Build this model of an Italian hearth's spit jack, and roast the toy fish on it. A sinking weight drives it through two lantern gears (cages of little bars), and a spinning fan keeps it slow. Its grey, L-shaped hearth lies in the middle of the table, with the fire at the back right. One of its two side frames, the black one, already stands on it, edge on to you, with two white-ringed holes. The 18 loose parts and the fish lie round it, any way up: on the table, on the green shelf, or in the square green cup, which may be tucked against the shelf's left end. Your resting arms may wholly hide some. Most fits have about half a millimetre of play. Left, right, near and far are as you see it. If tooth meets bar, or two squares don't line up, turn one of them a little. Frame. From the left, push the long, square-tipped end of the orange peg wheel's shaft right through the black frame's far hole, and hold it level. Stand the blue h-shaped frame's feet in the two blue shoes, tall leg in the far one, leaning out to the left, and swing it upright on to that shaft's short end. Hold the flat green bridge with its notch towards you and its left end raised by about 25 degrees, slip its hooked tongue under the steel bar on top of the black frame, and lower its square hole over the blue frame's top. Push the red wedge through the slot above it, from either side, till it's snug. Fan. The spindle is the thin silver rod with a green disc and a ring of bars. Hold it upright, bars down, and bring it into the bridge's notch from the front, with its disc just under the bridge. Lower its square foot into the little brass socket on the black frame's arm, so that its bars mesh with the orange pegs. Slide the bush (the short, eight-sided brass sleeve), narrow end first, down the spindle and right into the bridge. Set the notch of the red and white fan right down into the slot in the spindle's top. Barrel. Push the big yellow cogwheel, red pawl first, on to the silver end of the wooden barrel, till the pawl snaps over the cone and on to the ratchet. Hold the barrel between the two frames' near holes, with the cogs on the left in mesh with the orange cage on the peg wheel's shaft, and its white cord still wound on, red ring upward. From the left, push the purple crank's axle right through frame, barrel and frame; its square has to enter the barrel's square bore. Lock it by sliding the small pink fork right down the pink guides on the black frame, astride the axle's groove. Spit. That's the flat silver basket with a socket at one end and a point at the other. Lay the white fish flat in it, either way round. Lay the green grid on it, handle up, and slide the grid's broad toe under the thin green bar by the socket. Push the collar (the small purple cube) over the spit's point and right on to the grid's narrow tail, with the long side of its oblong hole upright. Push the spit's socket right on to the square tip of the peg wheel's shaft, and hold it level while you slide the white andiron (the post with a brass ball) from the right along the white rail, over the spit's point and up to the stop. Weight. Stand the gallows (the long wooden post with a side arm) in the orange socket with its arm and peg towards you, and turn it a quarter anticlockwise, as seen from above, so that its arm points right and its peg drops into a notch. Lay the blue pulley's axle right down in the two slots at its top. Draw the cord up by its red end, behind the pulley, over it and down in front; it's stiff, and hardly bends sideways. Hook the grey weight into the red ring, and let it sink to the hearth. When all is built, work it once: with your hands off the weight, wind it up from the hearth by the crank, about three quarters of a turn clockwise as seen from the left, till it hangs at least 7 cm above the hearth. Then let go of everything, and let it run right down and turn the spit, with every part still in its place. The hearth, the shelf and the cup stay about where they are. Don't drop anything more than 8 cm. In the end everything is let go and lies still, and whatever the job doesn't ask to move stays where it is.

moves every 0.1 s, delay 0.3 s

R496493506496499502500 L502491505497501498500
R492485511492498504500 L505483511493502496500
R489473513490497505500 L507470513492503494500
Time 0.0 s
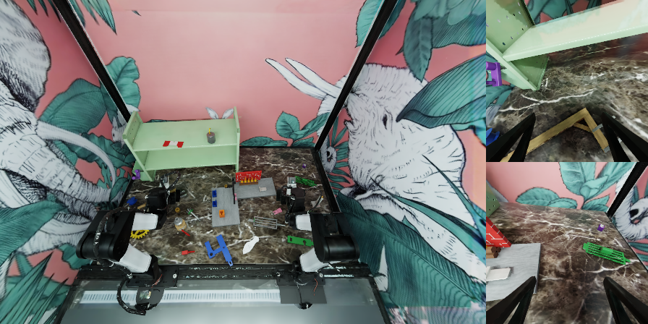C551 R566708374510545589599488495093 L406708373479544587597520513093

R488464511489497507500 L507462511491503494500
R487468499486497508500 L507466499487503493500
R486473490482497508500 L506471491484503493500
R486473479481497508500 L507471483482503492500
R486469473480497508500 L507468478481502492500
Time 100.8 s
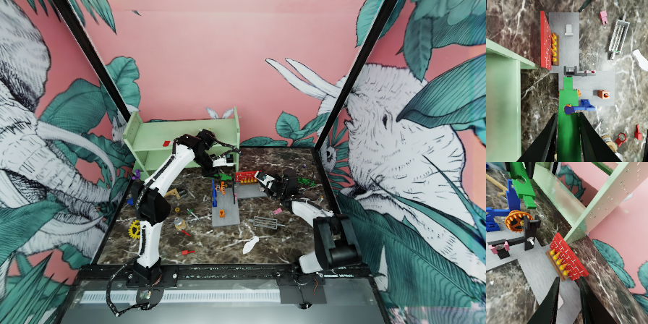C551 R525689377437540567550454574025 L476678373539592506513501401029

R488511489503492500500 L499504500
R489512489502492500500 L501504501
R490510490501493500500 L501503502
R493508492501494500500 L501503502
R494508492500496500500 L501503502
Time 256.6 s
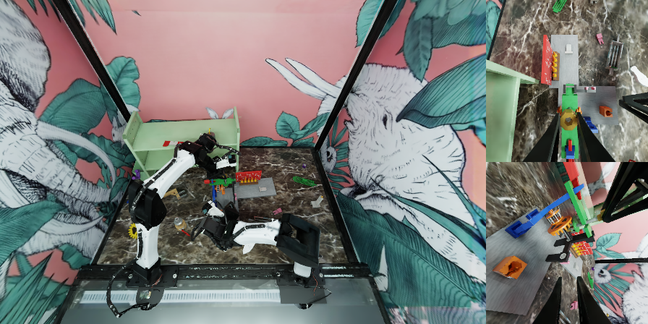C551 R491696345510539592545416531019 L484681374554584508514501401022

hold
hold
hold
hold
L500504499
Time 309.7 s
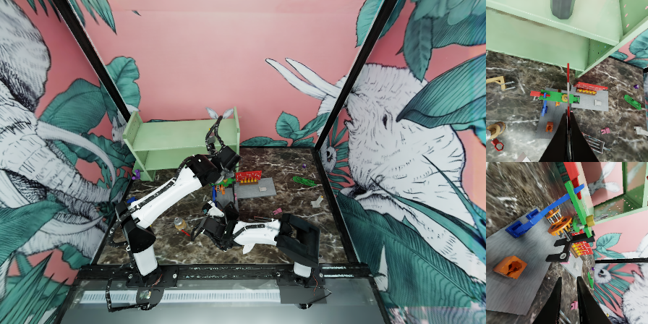C551 R491696345510539592545416531019 L481658366499577564595481525002

L499517500492505508499
L500516502492505507499
L500518502492505508499
L499519502492505508499
L497517502493503507499
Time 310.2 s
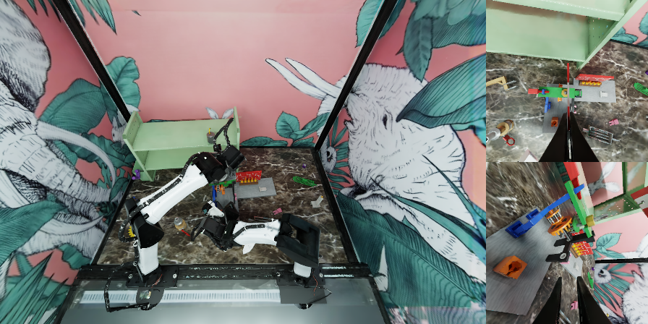C551 R491696345510539592545416531019 L484662365499582557598490517002

L496513503495501506499
L495510503497499504499
L495509504498499503499
L495509504498498503499
L495509504498498503499
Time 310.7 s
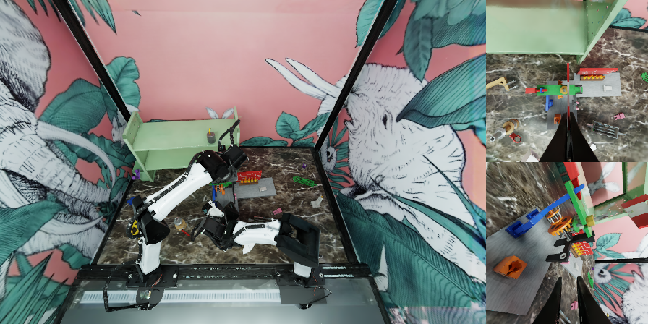C551 R491696345510539592545416531019 L485665364498586551599496512002

L495509503498498503499
L497506502
L499502501
hold
hold
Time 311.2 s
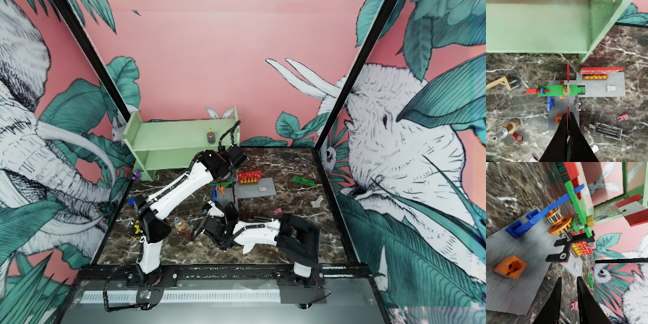C551 R491696345510539592545416531019 L484667365495587550599498512002

hold
L500502500
L501505500502498500499
L501506500
L501508500503498500499
L501506500504497500499
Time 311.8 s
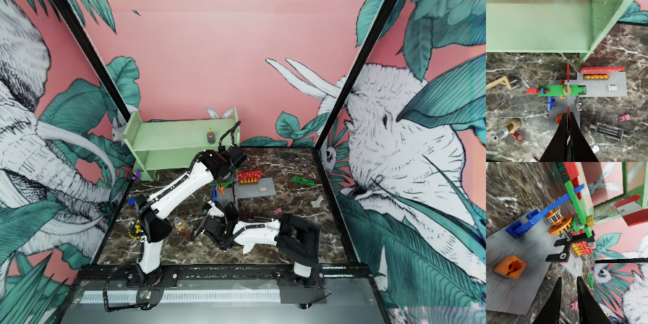C551 R491696345510539592545416531019 L484668365495587549599499513002

L501504501504497499499
L501498501504498498499
L501494500504499498499
L501494499504499499499
L500493498503499499499
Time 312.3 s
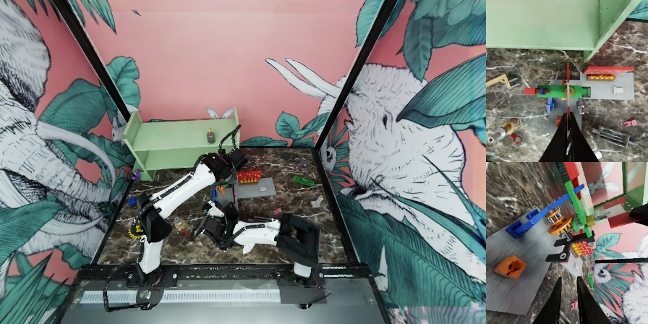C551 R491696345510539592545416531019 L483673366492587549599501516002

L500493498503499499499
L500494498503500499499
L500494498
L500494498
L500492499
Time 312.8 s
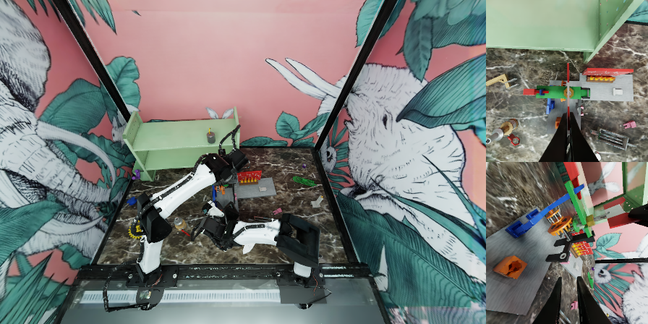C551 R491696345510539592545416531019 L483673366491586550599500517002

L500494499
L499498500
hold
hold
hold
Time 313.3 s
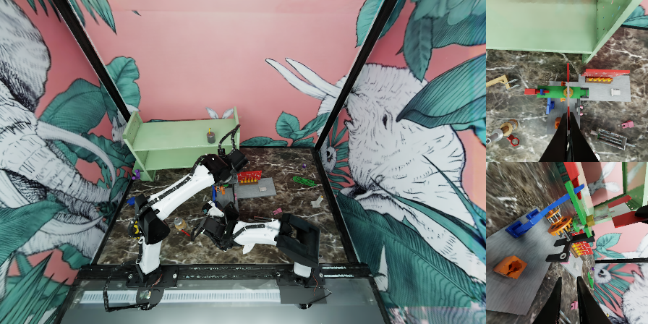C551 R491696345510539592545416531019 L483671366492585552599499517002

hold
L499502500
L499504501498501500499
L499504501498502500499
L500503501497502499499
L501503500497503499499
L501503500497502499499
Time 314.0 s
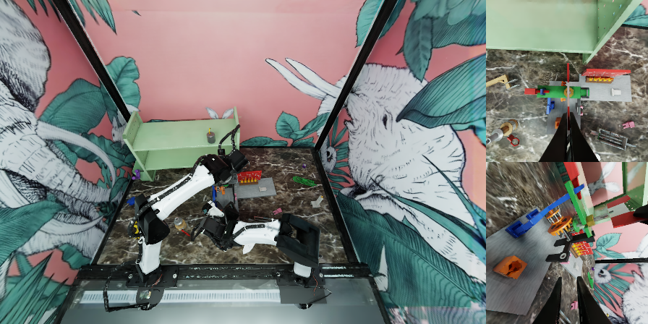C551 R491696345510539592545416531019 L483671366492585552599499517002

L501502500
hold
hold
hold
hold
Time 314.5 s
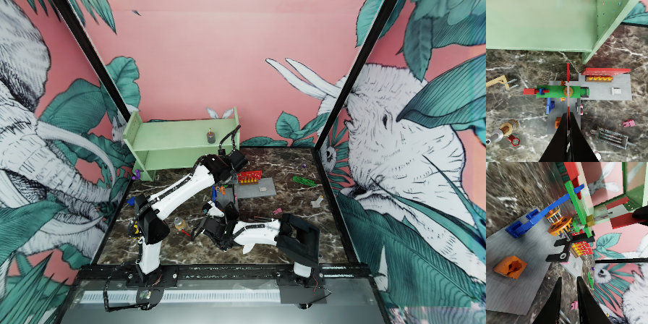C551 R491696345510539592545416531019 L484672365493586551599499515002

L500502500
L500502500500501500499
hold
hold
L500502500501501499499
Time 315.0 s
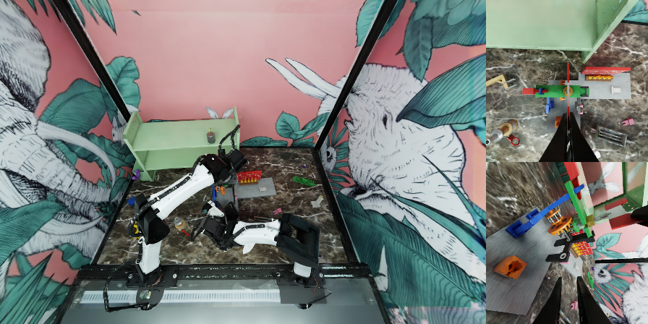C551 R491696345510539592545416531019 L484672365494587550599499515002

L500505500
L500506499
L501505500501500499499
L501504501
L500503500
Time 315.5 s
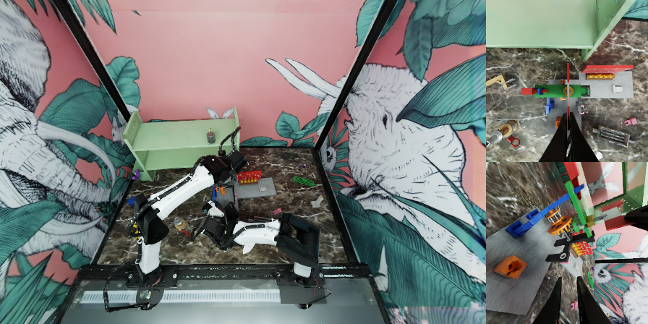C551 R491696345510539592545416531019 L483674365494587549599500513002

L499506499499500500499
L499509499
L499510498
L499512497
L499515497497500502499
